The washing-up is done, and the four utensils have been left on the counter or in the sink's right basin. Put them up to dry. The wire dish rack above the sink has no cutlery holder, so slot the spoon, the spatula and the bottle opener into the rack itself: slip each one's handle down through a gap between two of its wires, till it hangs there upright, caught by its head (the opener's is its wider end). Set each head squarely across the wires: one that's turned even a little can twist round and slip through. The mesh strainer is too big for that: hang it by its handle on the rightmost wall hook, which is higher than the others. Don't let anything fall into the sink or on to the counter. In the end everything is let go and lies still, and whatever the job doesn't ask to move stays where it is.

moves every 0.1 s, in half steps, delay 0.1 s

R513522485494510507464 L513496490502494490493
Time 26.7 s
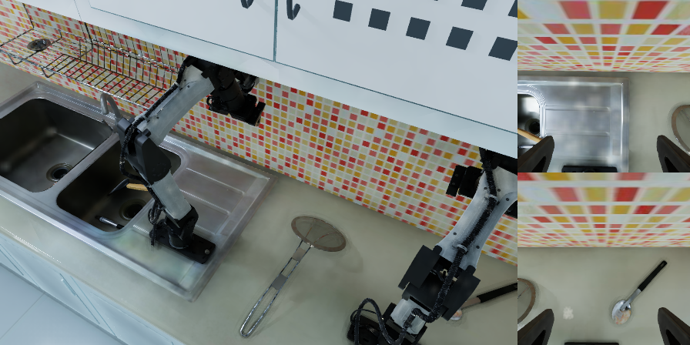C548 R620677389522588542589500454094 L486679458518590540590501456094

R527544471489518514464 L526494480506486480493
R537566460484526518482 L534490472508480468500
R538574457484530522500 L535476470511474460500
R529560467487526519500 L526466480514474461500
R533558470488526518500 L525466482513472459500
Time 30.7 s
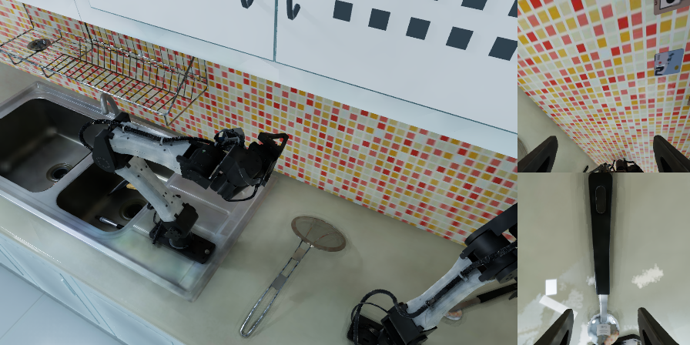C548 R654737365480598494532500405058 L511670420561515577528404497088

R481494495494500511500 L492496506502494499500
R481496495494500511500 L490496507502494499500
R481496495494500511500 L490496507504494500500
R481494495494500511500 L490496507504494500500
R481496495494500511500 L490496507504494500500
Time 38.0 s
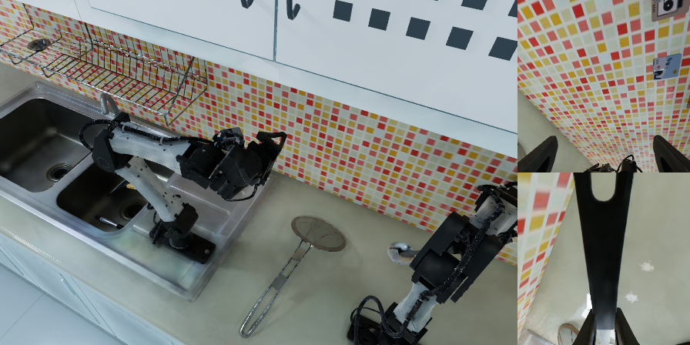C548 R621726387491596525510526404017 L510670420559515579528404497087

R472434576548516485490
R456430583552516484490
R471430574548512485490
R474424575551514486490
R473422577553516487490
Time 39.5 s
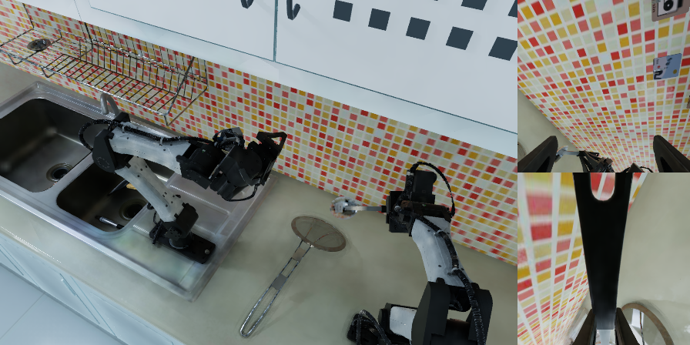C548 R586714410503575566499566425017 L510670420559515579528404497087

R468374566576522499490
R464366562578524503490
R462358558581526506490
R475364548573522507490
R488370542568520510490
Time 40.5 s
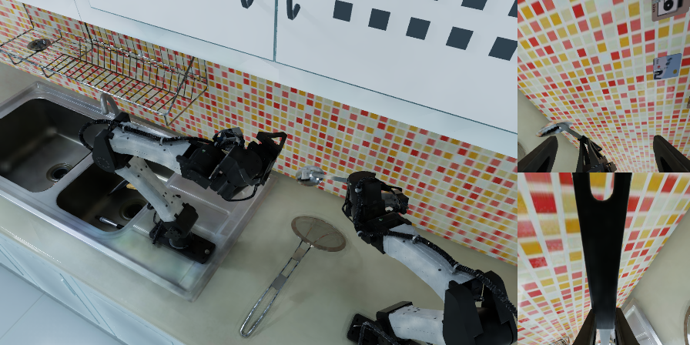C548 R561700421510539591494592461017 L510670420559515579528404497087

R464358518572526530490
R481368511563524529490
R487376506557522530490
R492384501550520530490
R488392499549516531490
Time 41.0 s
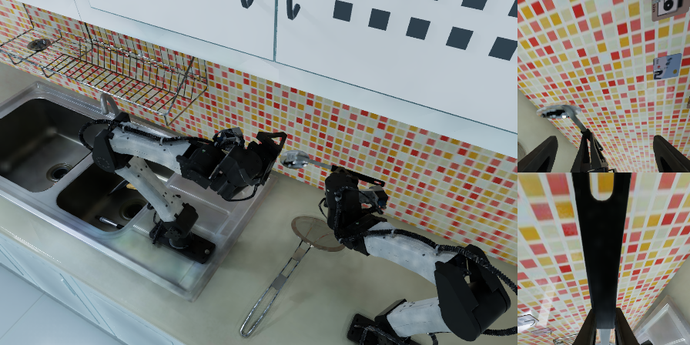C548 R551693424516520597489598482017 L510670420559515579528404497087

R493394499544514531490
R495398498541512530490
R497404497538510527490
R492406497536508528490
R495408498534508527490
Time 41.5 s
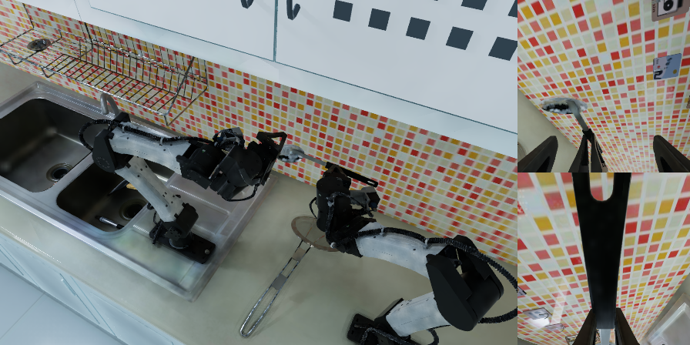C548 R547690423519512597485598490017 L510670420559515579528404497087

R498414501530506524490
R501418502528504523490
R503416503528502523490
R503414503528502523490
R503414503528502523490
R503414501528502523490
R503414503528502523490
R503414503528502523490
R503414501528502523490
R503414503528502523490
R503414503528502523490
R503414501528502523490
R503414501528502523490
R503414503528502523490
R503414503528502523490
R500500500500500500490
hold
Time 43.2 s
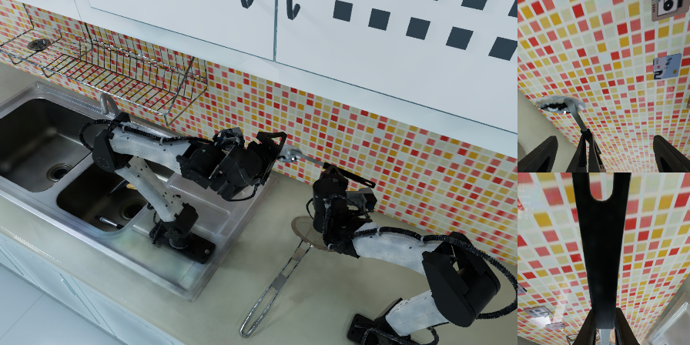C548 R546691423520512597485598491017 L510670420559515579528404497087

R500496500
R502474499508500508490
R502458499514500511490
R500454500515500513490
R500454500516500512490
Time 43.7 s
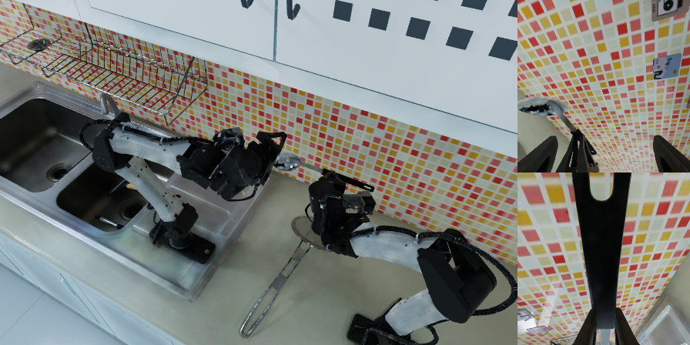C548 R546696423520517596490598485017 L510670420559515579528404497087

R500464500513500510490
R498482501506500504490
R498492501503500501490
R498486501
R500474500510500507490
R501462502514500511490
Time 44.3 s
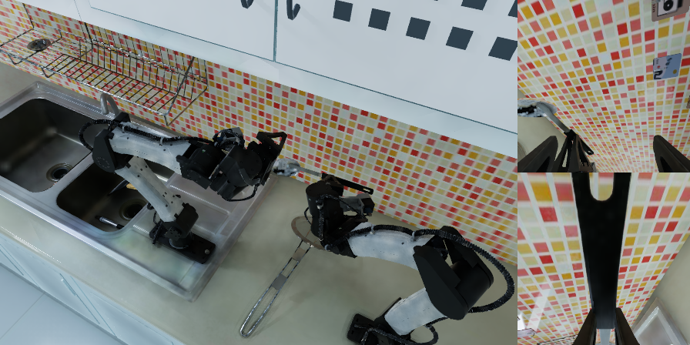C548 R546700423521521595494598480017 L510670420559515579528404497087

R499458503514500511490
R499456503515500513490
R499456503515500513490
R497454503515500513490
R497454503516500512490
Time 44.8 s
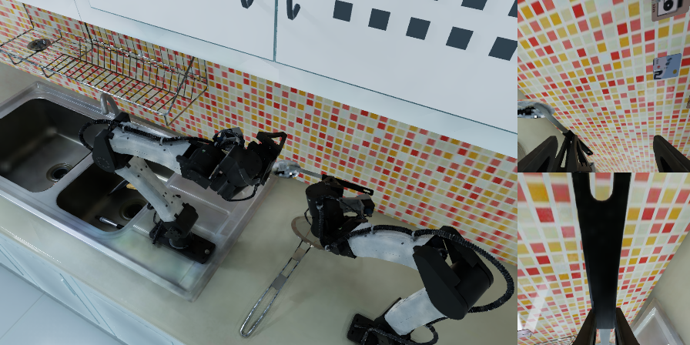C548 R546701423521522595495598479017 L510670420559515579528404497087

R497454503516500512490
R497452503516500512490
R497454503516500512490
R497452503516500512490
R497454503516500512490
R497452503516500512490
R500500500500500500490
hold
R500494500
R498474501508500508490
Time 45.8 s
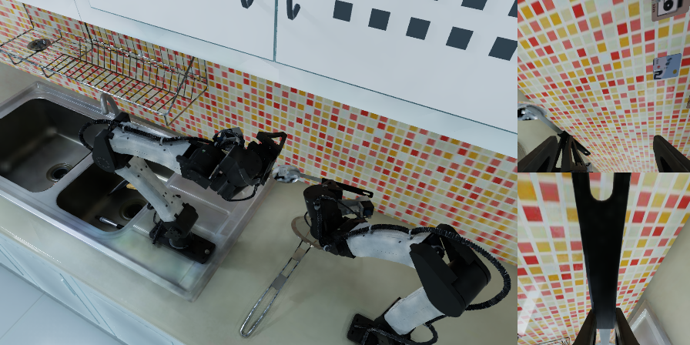C548 R546705422522526594499597474017 L510670420559515579528404497087

R497460503514500511490
R495458504514500511490
R495456504515500513490
R496456506515500513490
R496456506516500512490
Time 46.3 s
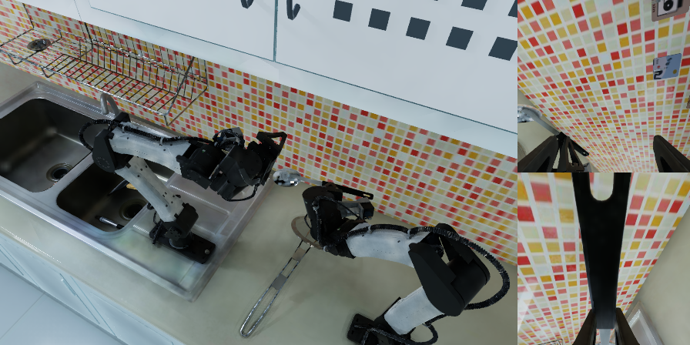C548 R546707422523527593500596472017 L510670420559515579528404497087

R494454507516500512490
R496454506516500512490
R493432510524500520490
R491408510531500526490
R492372512544502535490
R491336515558502547490
R492340512554502544490
R495354509547502538490
R502338504552504543490
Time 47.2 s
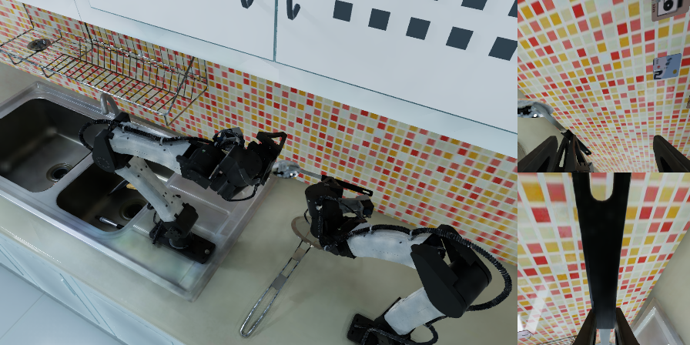C548 R546701423521521595493598480017 L510670420559515579528404497087

R503352503547504538490
R506324499558504547490
R508340499551504541490
R516320491558506547490
R517340488551506541490
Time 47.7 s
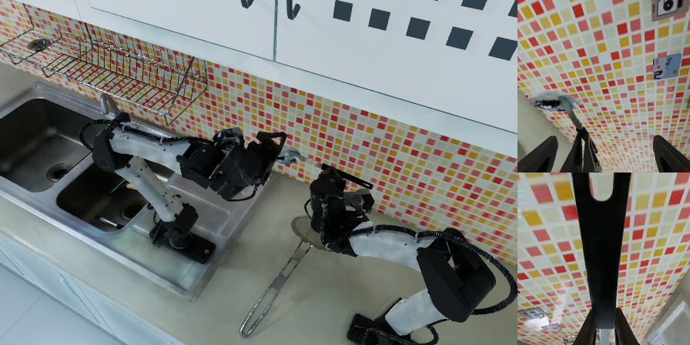C548 R545692424520512597483598491017 L510670420559515579528404497087

R517358488545504537490
R521342484551504541490
R520354485547504536490
R521358484544504535490
R521372482540504531490
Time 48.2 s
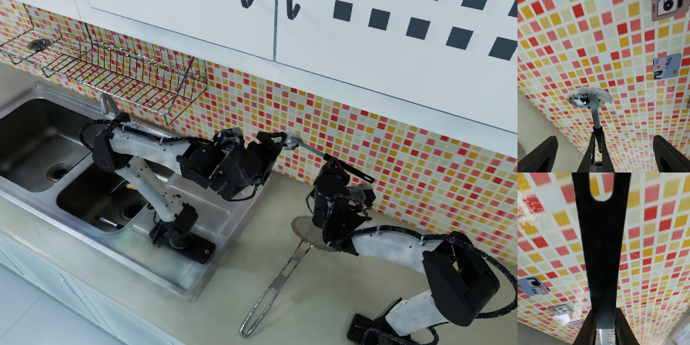C548 R545683424520504598474597502017 L510670420559515579528404497087

R520396485533504525490
R516410486529502520490
R514420487525502517490
R514426487522502515490
R513432490521500513490
R513434490521500513490
R513440490518500512490
R511446491515500509490
R511448491515500509490
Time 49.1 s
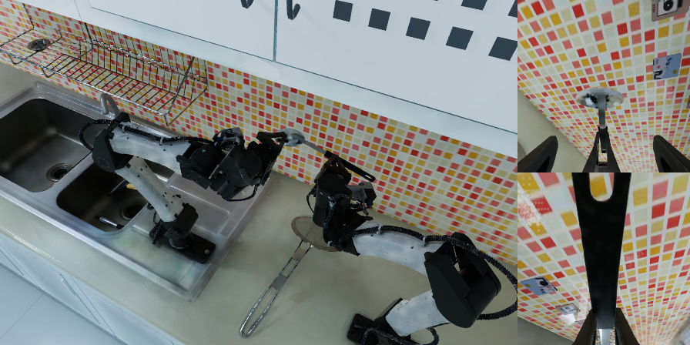C548 R545681424520502598473596504017 L510670420559515579528404497087

R511448491515500509490
R511444491517500510490
R511442491517500510490
R511442491517500510490
R511442491517500510490
R511442491517500510490
R511442491517500510490
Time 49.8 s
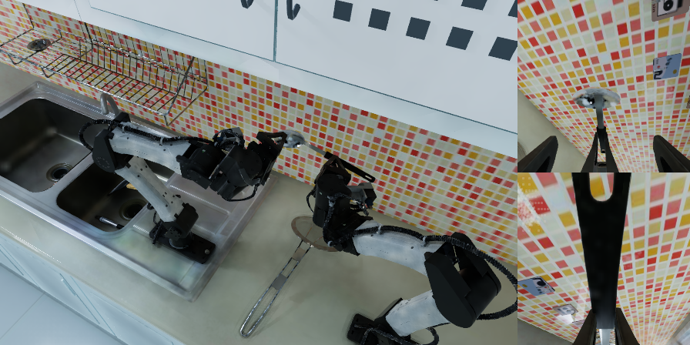C548 R545682424520503598474596502017 L510670420559515579528404497087

R511444491518500512490
R508450492516500511490
R505464498513500510490
R504474500510500509490
R504474500510500509490
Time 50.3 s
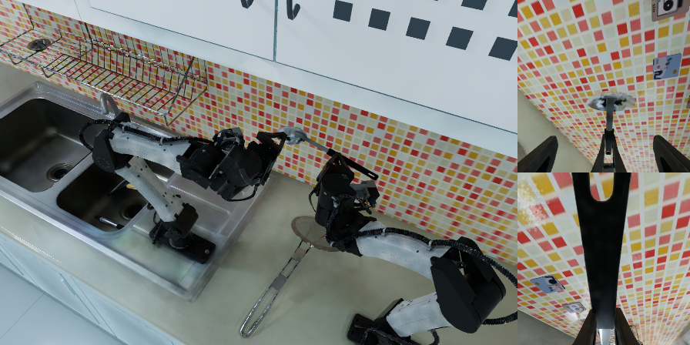C548 R546678423520500598473596506017 L510670420559515579528404497087

R504476498510500509490
R502476499510500507490
R502476499508500508490
R504478500508502508490
R504478500508502508490
R504478500508500508490
R503478501508500508490
R503478501508500508490
R502478499508500508490
R504478500508500508490
R504478500508502508490
R504478500508502508490 L515496515498500496507
R502478499508500508490 L531494530497500493506
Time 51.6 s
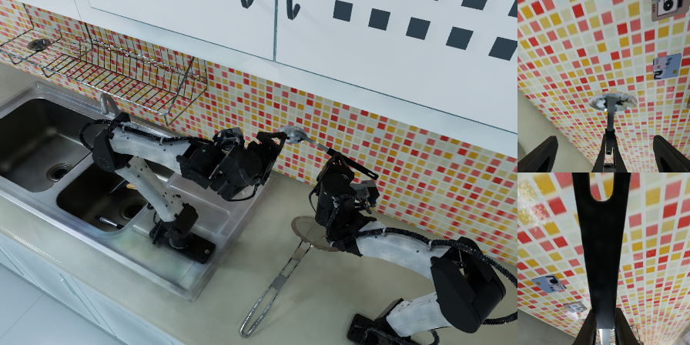C548 R546678423520499598473596506017 L510670420560514579528404497089

R503478501508500508490 L532496528495502493500
R503478501508500508490 L538496523499510492500
R504478500508502508490 L541494515500518489500
R504478500508502508490 L539494514500518491500
R504478500508500508490 L533490512502516490500
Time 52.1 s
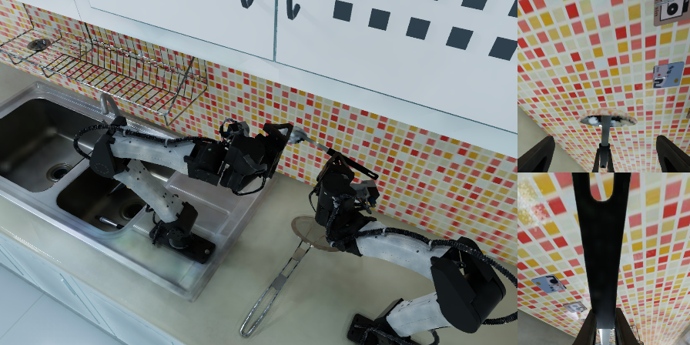C548 R546678423520499598473596506017 L514669427559513580524403498093

R503478501508500508490 L530488509505516491500
R503478501508500508490 L522496506504514494500
R502478499508500508490 L516500506504508498500
R504478498508500508490 L511500506503504501500
R504478500508500508490 L510502507
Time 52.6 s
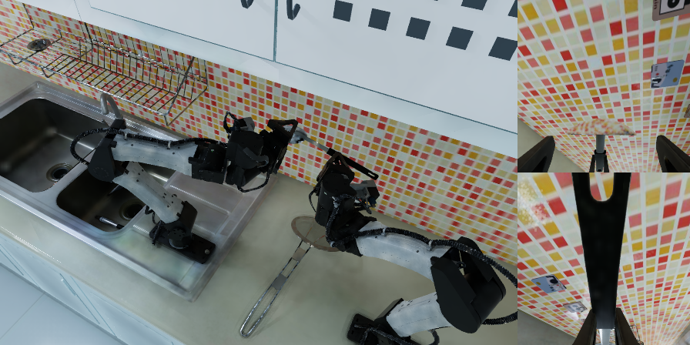C548 R546678423520499598473596506017 L517668429562510578522403495093

R504478500508502508490 L508506509502498504500
R504478500508500508490 L507508510502496504500
R502478499508500508490 L509504511
R504478500508500508490 L508500514501496502500
R502478499508500508490 L506496513
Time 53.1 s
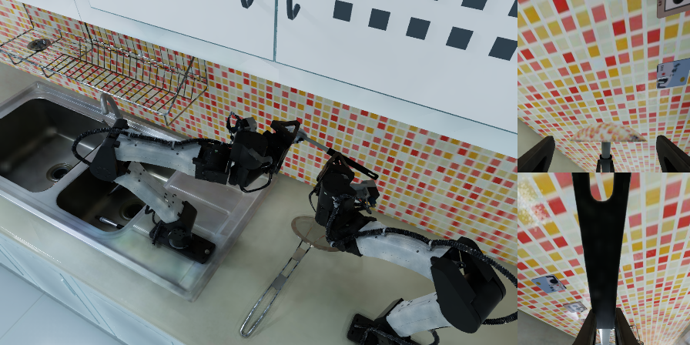C548 R546678423520499598473596506017 L518670431560511579526404494093

R504478500508502508490 L503492507
R502478499508500508490 L502488505
R504478500508500508490 L502488504
R504478500508500508490 L502488504
R504478500508502508490 L502488504
R502478499508500508490 L502488504
R502478499508500508490 L502488504
R504478500508500508490 L502488504
R504478500508502508490 L502488504
R504478500508502508490 L503488501
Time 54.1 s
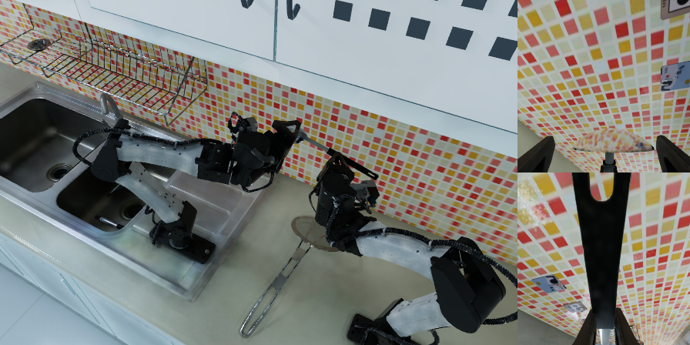C548 R546678423520499598473596506017 L519671432558512580527404494093

R502478499508500508490 L502490499
R503478501508500508490 L504492498
R503478501508500508490 L504492498
R504478500508502508490 L504492498
R504478498508500508490 L504494498
R504478500508500508490 L504494498
R504478500508500508490 L504494498
R504478500508502508490 L504494498
R502478499508500508490 L504494498
R502478499508500508490 L504494498
R504478500508500508490 L503496497
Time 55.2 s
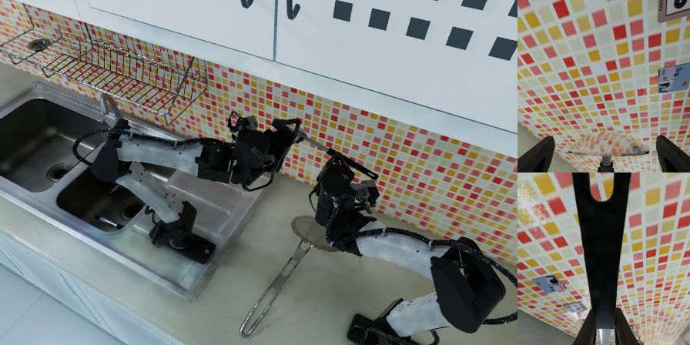C548 R546678423520499598473596506017 L519670432558511581526404494093

R504478500508500508490
R504478500508502508490
R502478499508500508490
R502478499508500508490 L501502497500502500460
R504478500508500508490 L501500497500502500460
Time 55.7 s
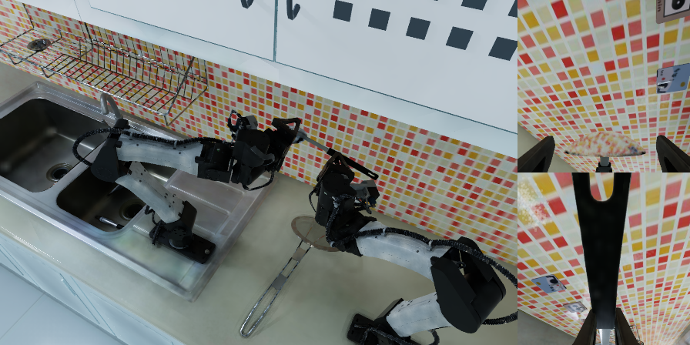C548 R546678423520499598473596506017 L519669432558511581526404494083

R504478500508502508490 L502502499500502500460
R504478500508502508490 L502502499500502500460
R502478499508500508490 L501502497500502500460
R503478501508500508490 L501502497500502500460
R503478501508500508490 L501502497
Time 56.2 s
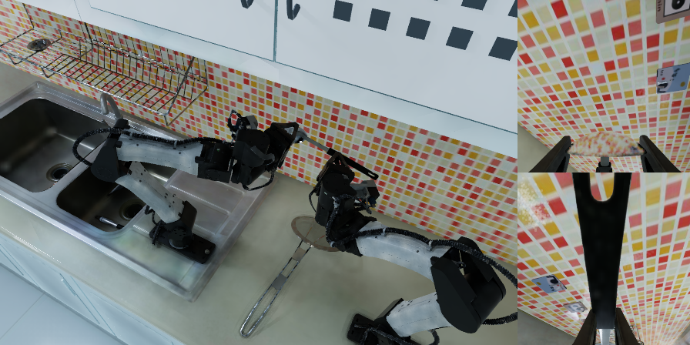C548 R546678423520499598472596506017 L519669432558511581526404494063

R504478500508502508490 L502502499
R503478501508500508490 L501502497
R504478500508500508490 L501502497
R504478500508500508490 L502502499
R502478499508500508490
R502478499508500508490 L501502497
R502478499508500508490 L501502497
R504478500508500508490 L502502499
R504478500508502508490 L502502499
R504478500508502508490 L499502498
R503478501508500508490 L501502497
R503478501508500508490 L501502497
R503478501508500508540 L500502500
R502478499508500508540 L500502500
R502478499508500508533
R504478500508502508505
R504478500508502508500
R504478500508500508500
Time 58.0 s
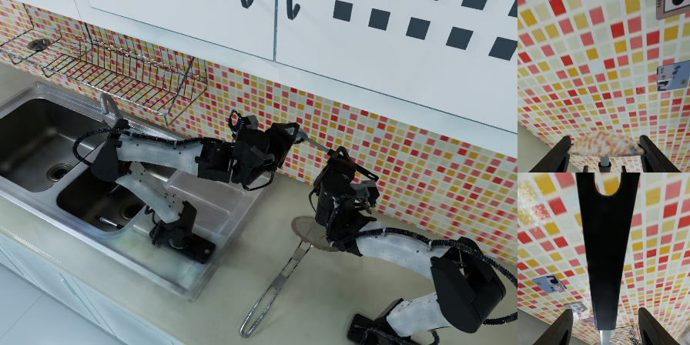C548 R546678423520499598472596506059 L519669432559511580527404493063

R503478501508500508500
R503478501508500508500
R497480473508500508500
R492482447508500508500
R488486422508500508500
R491492414504504505500
R501496432503508503500 L476494519500500496490
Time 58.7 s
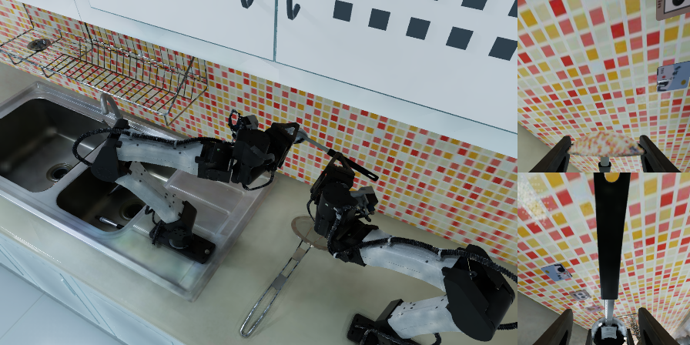C548 R543676414516497599470595507059 L519669432559511580527404493063

R506498449503510503500 L456488539503502492490
R512500468502512504500 L452486541505502491490
R512500482502510504500 L451478537511506491490
R511496491502508504500 L455476531516510491490
R509496496502506504500 L450478535518510492490
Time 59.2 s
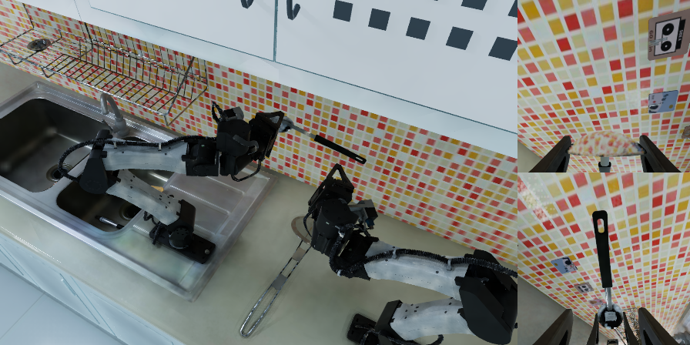C548 R542676406518497598471595509059 L509667441557505582520402492063

R507498495 L467478523515510494490
R505498496 L470470517518512490490
R503498497 L471466519519512489490
R503498497 L456462528522510486490
R501498497 L471462515519510488490
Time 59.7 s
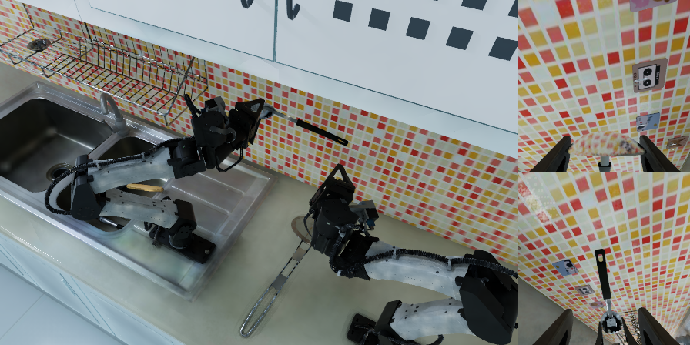C548 R543676406520497598471595509059 L497662450556494583513402484063

R503498497 L475454507520512487490
R503498497 L477450508521514489490
R501498497 L461446519523508488490
R501498497 L474456509518510490490
R501498497 L478450499519514488490
